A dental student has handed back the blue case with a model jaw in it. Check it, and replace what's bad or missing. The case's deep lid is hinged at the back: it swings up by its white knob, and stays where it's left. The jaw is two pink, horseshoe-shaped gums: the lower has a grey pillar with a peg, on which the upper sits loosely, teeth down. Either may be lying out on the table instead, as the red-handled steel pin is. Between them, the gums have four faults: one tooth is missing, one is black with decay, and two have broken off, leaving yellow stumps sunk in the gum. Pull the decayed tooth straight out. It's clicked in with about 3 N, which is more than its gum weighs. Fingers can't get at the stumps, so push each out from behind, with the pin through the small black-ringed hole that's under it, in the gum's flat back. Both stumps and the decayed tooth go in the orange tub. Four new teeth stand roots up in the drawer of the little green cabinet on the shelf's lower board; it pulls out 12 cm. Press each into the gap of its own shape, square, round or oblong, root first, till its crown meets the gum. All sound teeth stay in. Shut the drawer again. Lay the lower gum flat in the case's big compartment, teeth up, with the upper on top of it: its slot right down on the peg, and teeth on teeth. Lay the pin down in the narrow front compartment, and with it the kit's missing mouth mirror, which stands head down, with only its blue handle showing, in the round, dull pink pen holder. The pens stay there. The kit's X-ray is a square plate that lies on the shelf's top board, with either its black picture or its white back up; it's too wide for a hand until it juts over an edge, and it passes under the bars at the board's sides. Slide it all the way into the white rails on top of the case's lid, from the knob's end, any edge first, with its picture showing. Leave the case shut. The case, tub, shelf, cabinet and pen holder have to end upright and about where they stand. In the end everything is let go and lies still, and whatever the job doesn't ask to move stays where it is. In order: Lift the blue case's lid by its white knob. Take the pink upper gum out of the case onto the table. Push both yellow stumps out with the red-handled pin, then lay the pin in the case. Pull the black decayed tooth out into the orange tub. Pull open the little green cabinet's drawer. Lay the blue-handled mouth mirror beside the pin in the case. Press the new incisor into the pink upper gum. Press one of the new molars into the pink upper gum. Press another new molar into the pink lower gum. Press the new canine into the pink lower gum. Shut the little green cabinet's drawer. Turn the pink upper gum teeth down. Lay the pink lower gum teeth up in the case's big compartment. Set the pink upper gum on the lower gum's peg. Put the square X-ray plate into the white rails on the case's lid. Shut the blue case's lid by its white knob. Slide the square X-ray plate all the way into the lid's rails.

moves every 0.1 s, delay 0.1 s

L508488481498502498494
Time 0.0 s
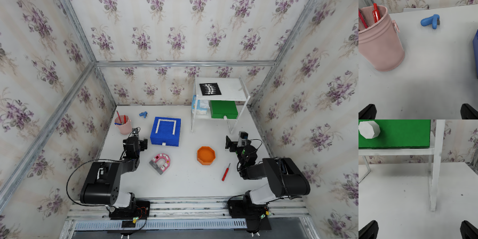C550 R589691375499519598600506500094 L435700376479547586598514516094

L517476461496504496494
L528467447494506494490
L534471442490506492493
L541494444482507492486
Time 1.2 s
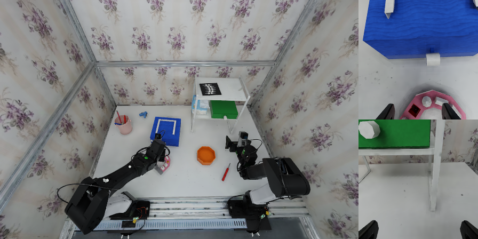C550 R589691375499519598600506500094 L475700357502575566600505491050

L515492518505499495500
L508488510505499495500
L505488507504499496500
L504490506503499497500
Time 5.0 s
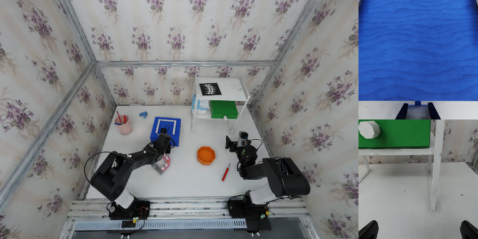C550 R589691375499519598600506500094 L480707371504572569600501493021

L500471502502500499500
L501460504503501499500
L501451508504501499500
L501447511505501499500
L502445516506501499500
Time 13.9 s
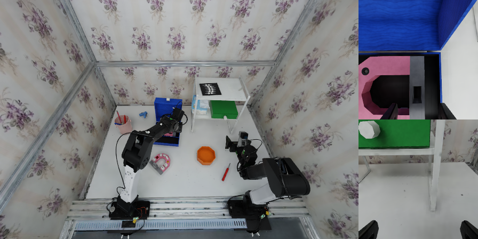C550 R589691375499519598600506500094 L498705400503584553600500493046

L500513500
L499513500
L499516500
L498518498
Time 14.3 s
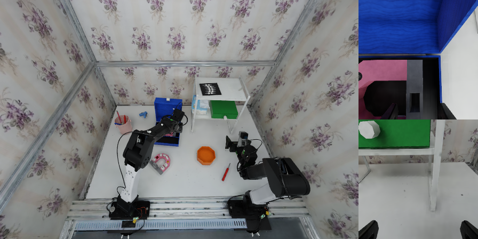C550 R589691375499519598600506500094 L498706402504584555600500493046

L498518498
L498517498
L498513498
L498511497
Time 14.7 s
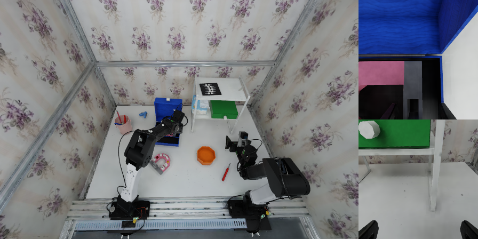C550 R589691375499519598600506500094 L499709402504584554600500493046

L497508496
L497508495
L496508495
L496508495
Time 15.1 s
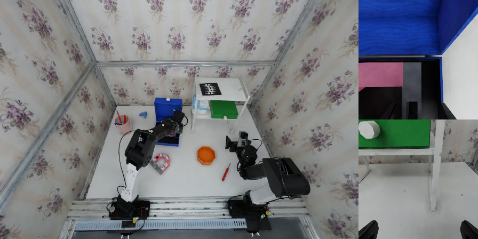C550 R589691375499519598600506500094 L499709402504584554600500493046

L497506496
L498503498
L498502499500500501460
L498502499500500501460
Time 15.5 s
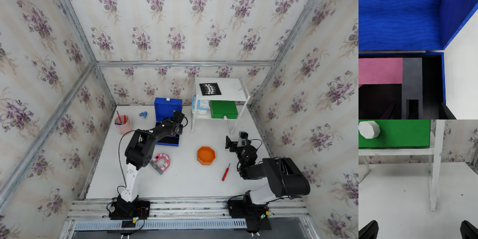C550 R589691375499519598600506500094 L498710401503584554600501493025

L498502499500500501475
L499502498499500500480
L499502498499500500480
L499502498499500500480
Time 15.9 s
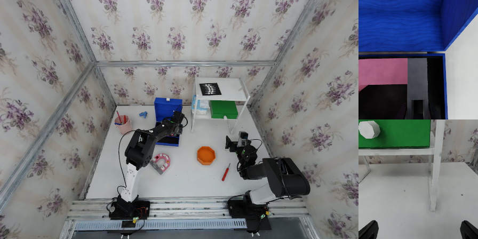C550 R589691375499519598600506500094 L498710402504584554600500493021

L499501498
L499501498
L499501498
L499501498
L499501498
L499501498
L499502498
L499501498
L499502498
L499501498
L499501498
L499501498
L499501498
R476488492500496515494 L499486499
R452476484501491531494 L499470499
R432466477499488543490 L500454500
R431468474494488550493 L501439502
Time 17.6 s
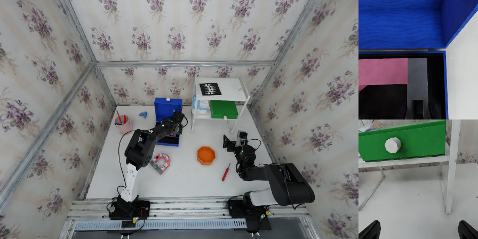C550 R576681372485511598596526511086 L498710400503586550600502492021

R434478475486488552490 L505433500505497489490
R437479478482489552493 L510429497509495479490
R436475480479488552490 L514430492512492466490
R436471479478488552493 L519431493514490457490
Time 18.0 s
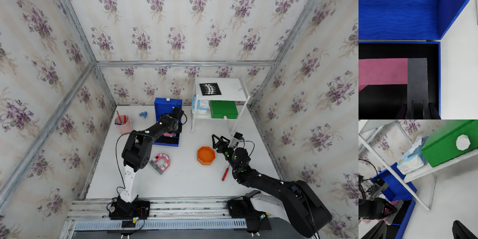C550 R548669361459508591562575521071 L497700392513588545599487498021

R437469480475488551490 L525432496515491451490
R438469480474488549493 L531428501517492447490
R445470483474489544492 L535423502517494445490
R450476486474489539495 L536418502517497443490
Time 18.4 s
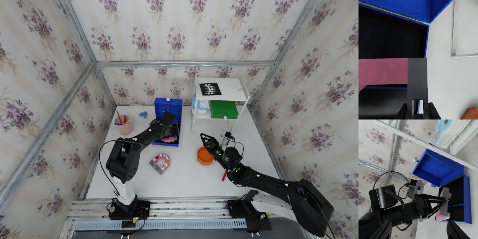C550 R529658355442504582523597511061 L499696383536580547588454509021

R470487493481494526500 L537412501516501443490
R486494498488498515500 L537408499515504443490
R498499501493501507500 L536405495514509445490
R500498501496501504500 L536402490513513446490
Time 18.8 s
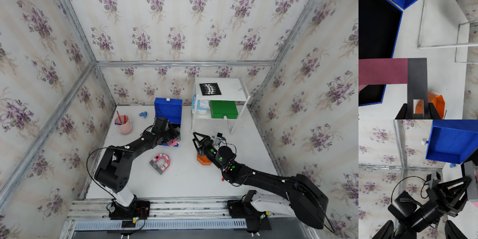C550 R522656353437503578502600497059 L505688377566558548559421516021

R499497501 L534400485512517449490
R499497501 L532399481512521451490
R499496501 L528401478512523457490
R500497500 L524405476513524462490
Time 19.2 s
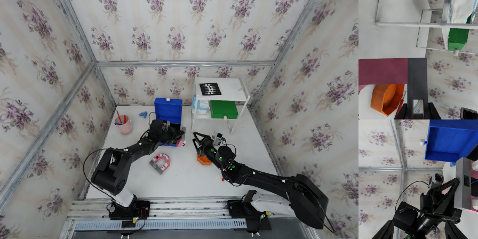C550 R522655353438504578500600495059 L512676372588529537524405519021

L517420483515518473490
L510437489516513481490
L506452495515507488490
L504460498514505491490
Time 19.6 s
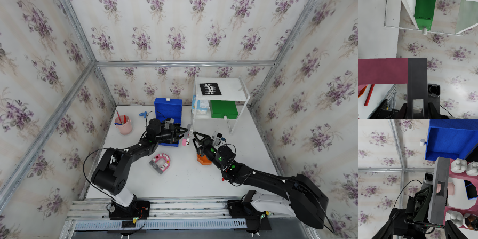C550 R522655353438504578500600494059 L516664367596512525507402517021

L503464500514503493490
L502465501514502493490
L502467502514501494490
L502470503513501495490
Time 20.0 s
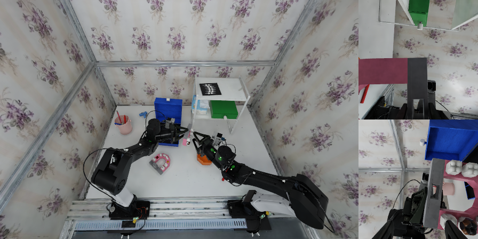C550 R522655353438504578500600494059 L516662367597508524505401514021

L501473504512500495490
L501479503510500496490
L500488502506499498490
L500495501
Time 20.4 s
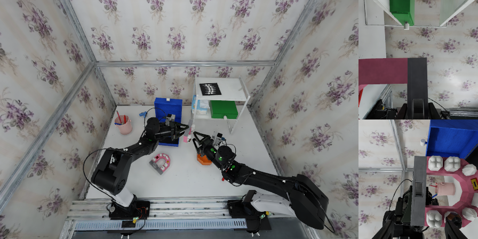C550 R522655353438504578500600495059 L517656367597503524501400505021

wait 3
R501499508
R502499515499500500500
R503498521499499501500
R502501524497498501500
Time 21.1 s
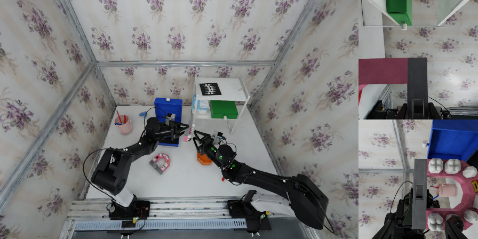C550 R523653356439503579499600496059 L517656367597502524501400505021

R498505521497497500500
R494504518497496501500
R490505515497496501500
R488504514498497501500
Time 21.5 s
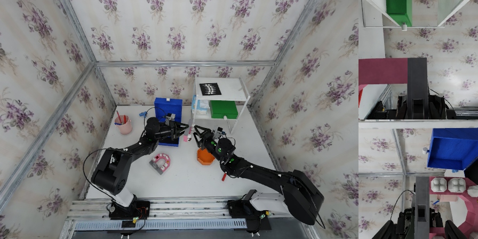C550 R523653363439504579499600494059 L517656368597503524502400505021

R487503512
R489502511
R492501508
R493501507
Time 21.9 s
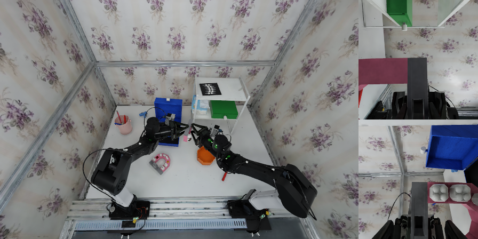C550 R520654366438505578500600493059 L517656367597503524502400505021

R493501507
R493501507
R493502507
R492502508
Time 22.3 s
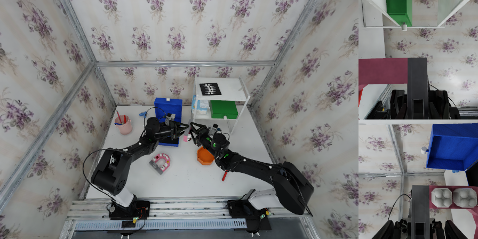C550 R519654368438505578499600493059 L517656367597503524502400505021

R493502508
R495503506
R497503503
R497503502
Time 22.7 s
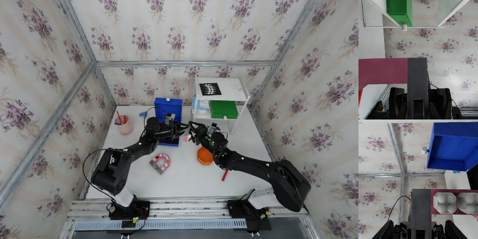C550 R518654369438505578499600493059 L517656367597503524502400505021

R497503502
R498503503
R498503502
R498501501499499501460
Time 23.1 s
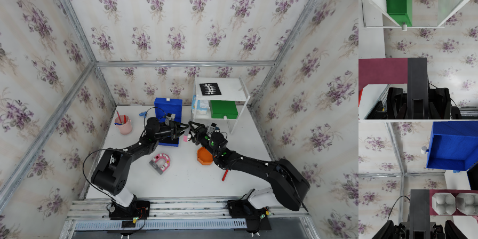C550 R517655369438505578499600493049 L517656367597503524502400505021

R499500500499499501460
R499499500500499501462
R499500499500499500480
R499500499500499500480
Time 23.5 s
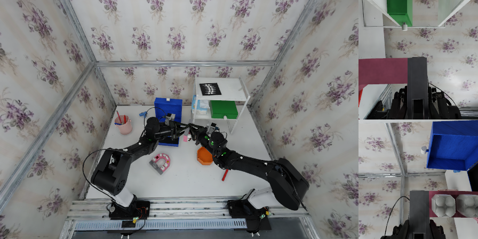C550 R517654370438505578498600492021 L517656367597503524502400505021

R499500499500499500481
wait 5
L500500500500500500520
L500500500500500500520
L500500500500500500517
R502497501 L500504500
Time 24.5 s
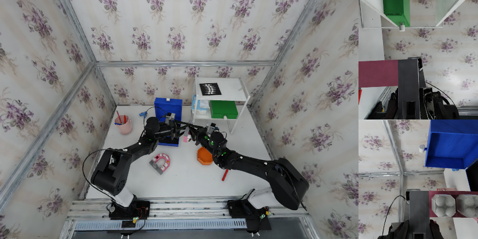C550 R517655369436506577499600491021 L517654368597502524501400503040

R502497501 L500505500
R502497501 L500505500
R501497500 L481505495
R502497501 L462505490
R502497501 L467514481502500507500
R503499502 L484523473505502513500
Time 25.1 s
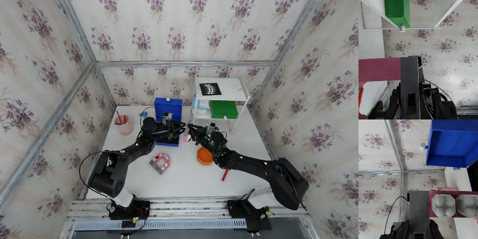C550 R516655369435505576498600492021 L507653367596501528501400501040

R508499496500502499490 L521541462509504523500
R515500490500502497490 L543560457510504532500
R530503487502499486490 L553574457511501538500
R540501487505495476490 L556581454512502542500
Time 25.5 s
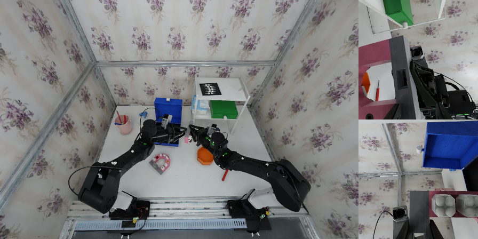C550 R521659368438512578505599488021 L517657358593516532523404481040

R544495486509489467490 L559583447511504544495
R544493485511485462490 L559583443510506545495
R547493485512483459490 L557589441508506547495
R547494488511483456490 L554591443509505548500
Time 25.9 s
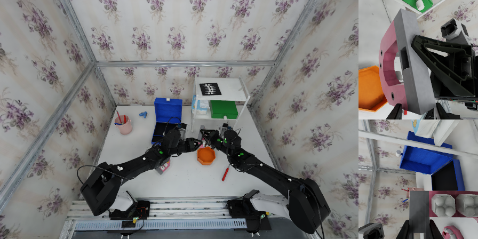C550 R541660365441533574544590495021 L543675337583546531556427460034

R547502484509481453490 L542582461516498547500
R549516479505481450490 L535572477521493545500
R551525476502481448490 L530565482523492543500
R553525476502481448490 L526564483523492543500
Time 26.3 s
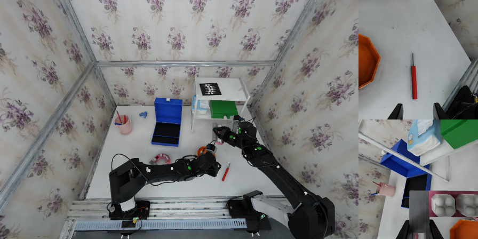C550 R558662363453553570579561507021 L564691323564565541575460448034

R552521476503481450490 L518561483521493541500
R551517477503481452490 L511558486519493539500
R547513480503483455490 L493546496514494531500
R544510483504485458490 L480536505509494524500
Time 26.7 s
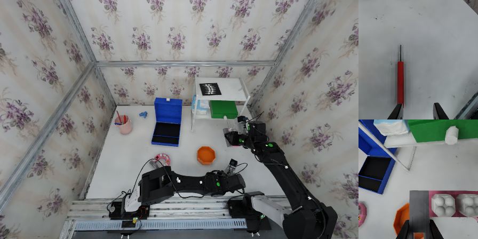C550 R572667359468568566595526519021 L577701315548571551581485443034

R530505487503489471490 L471527511505494518500
R518502490502492482490 L477522511503495513500
R508499494501495490490 L481521509502496511500
R504498495500497494490 L483521507502497510500
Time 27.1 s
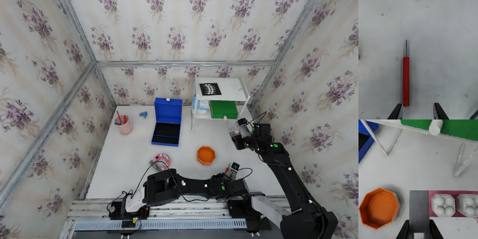C550 R579669357477572565596505528021 L573703316542572555584494445034

R503497496500498496490 L486520506501498509500
R502496497500499497490 L489517503500499507500
R502495498 L493512501500499505500
R501496499 L496505500
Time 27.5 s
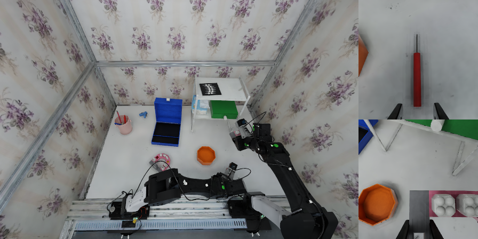C550 R579669356479573565596502529021 L569708318534574557585501447034

R501498499 L499502499
hold
hold
hold
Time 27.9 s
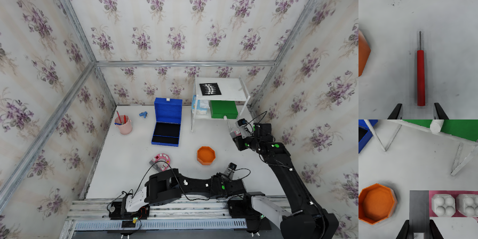C550 R579669356479573565596501529021 L569708318534575557585502448034

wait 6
L505506503
L509512507
L511517508
L510515510
L509510511
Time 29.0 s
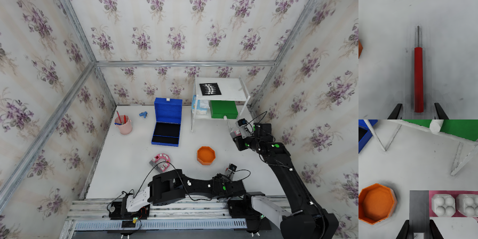C550 R579669356479573565596501529021 L570715319532575557585504448034

L508502509500500497500
L509501507500500497500
L509501506500501497500
L508503507
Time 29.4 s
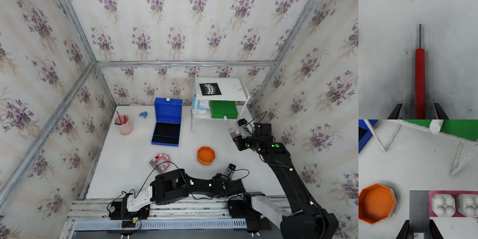C550 R579669356479573565596501529021 L571717321532575558586503449034

L506504507
L506504507
L506505506
L505504505
